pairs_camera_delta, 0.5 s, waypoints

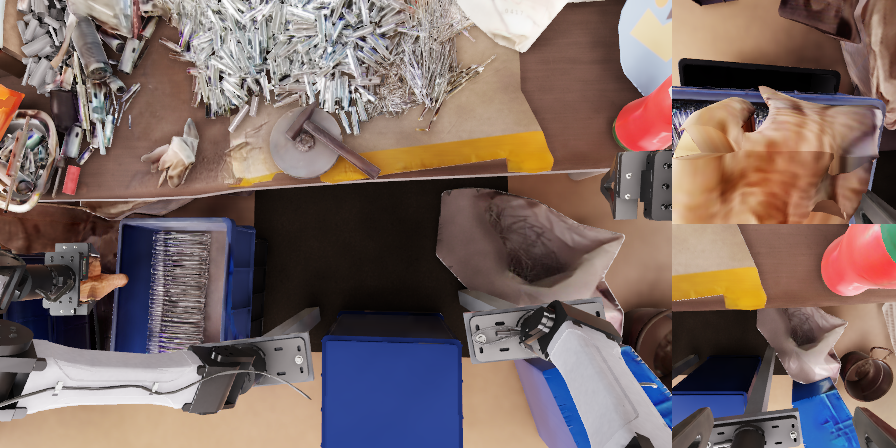R 360 -46 462, 13 -12 98, 99 -2 -13, 91. L -499 109 834, 4 8 100, -1 -100 8, 87. Camera 699, -13 -8 -99

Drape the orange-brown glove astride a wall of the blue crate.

R: position x=+1 y=+0 z=+0 rotation rx=+0.2 ry=+0.3 rz=+0.3 grip=+1 | L: position x=-2 y=+15 z=+60 rotation rx=-0.5 ry=-20.7 rz=+1.0 grip=-4
